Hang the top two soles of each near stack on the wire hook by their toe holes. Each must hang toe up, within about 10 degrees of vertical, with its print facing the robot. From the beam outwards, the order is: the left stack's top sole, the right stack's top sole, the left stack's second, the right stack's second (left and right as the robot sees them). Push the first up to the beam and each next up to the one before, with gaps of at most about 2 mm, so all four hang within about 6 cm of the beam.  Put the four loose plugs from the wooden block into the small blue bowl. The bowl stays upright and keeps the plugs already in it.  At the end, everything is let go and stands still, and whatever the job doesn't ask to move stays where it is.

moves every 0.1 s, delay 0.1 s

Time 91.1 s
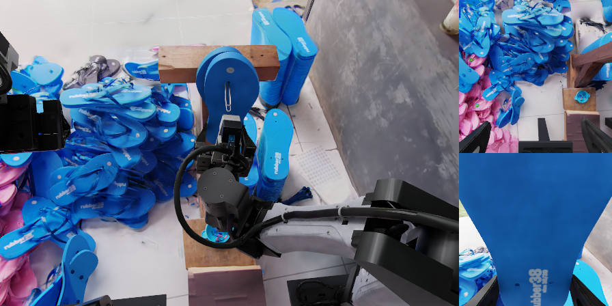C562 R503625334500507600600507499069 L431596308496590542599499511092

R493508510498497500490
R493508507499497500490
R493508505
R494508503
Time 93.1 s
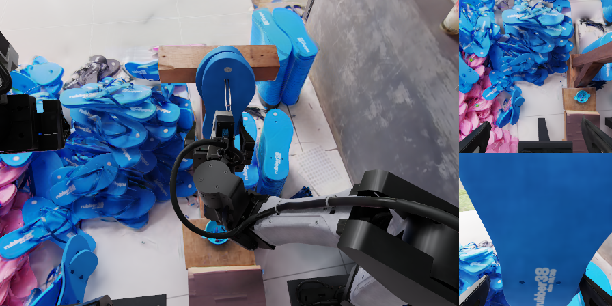C562 R500629336495511599600506505091 L431596308496590542599499511092

R505494499502503502500
R505495499501503501500
R504497498
R503497498
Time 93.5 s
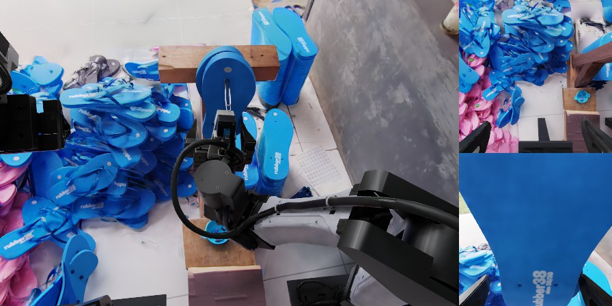C562 R501628337497509600600507502091 L431596308496590542599499511092

R502497499
R501498499
hold
hold
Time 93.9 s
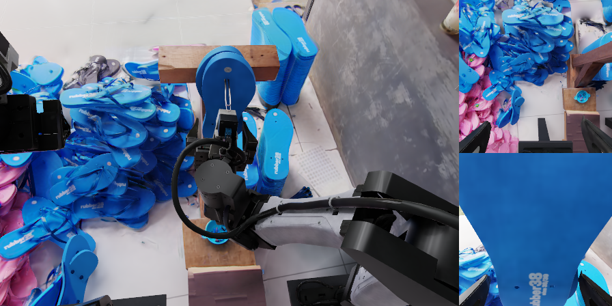C562 R501627336498509600600507501091 L431596308496590542599499511092

hold
R500500487
R500499474
R506508473498498500489
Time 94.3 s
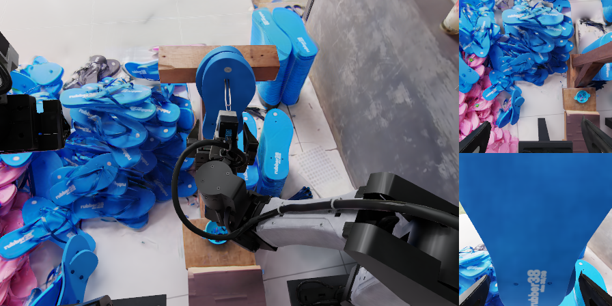C562 R501627333497510600600505502091 L431596308496590542599499511092

R513519481495497500489
R523538491489496499494
R526550496485493500500
R527555500481493503500
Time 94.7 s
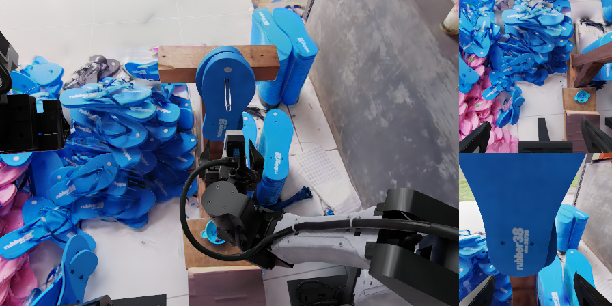C562 R509637328496519598600499505080 L431596308496590542599499511092

R526558501479493504500
R523558499478494506500
R523559497476495506500
R521559495475496505500
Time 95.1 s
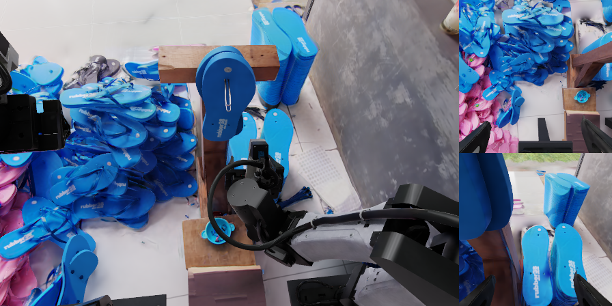C562 R522655328495541591600499506080 L431596308496590542599499511092

R518560494473496504500
R511558493472495503500
R506554494472494503500
R494544498474493504500
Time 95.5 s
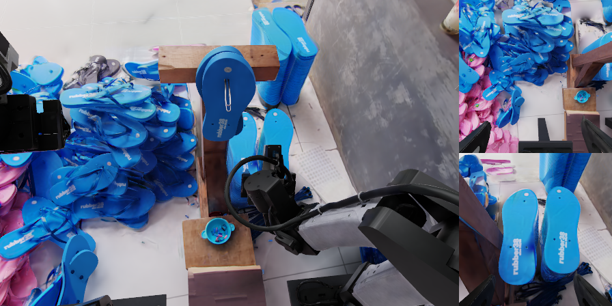C562 R532675326496568573600499507080 L431596308496590542599499511092

R483534503475491504500
R472523508477489503500
R467518510478487502500
R468512511484488503500
